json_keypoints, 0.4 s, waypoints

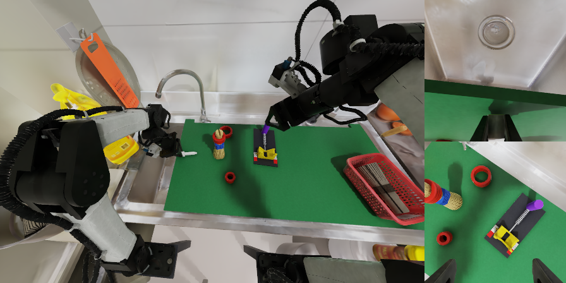R 374 -166 257, 40 29 -87, 57 -82 -1, 73. L 363 178 23, 2 -35 -94, 99 16 -4, 15. Camera 78 -2 556, 55 7 -83, 7 -100 -3
{"right": {"points": [325.2, -200.5, 361.2, 347.1, -127.9, 257.3, 400.1, -204.1, 256.6]}, "left": {"points": [360.7, 220.1, 135.7, 380.3, 180.6, 22.7, 345.8, 175.1, 24.0]}}

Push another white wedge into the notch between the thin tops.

{"right": {"points": [325.2, -200.5, 361.2, 346.8, -127.6, 257.3, 400.3, -204.5, 256.6]}, "left": {"points": [310.4, 165.2, 253.5, 346.3, 151.9, 139.4, 327.0, 154.1, 134.8]}}
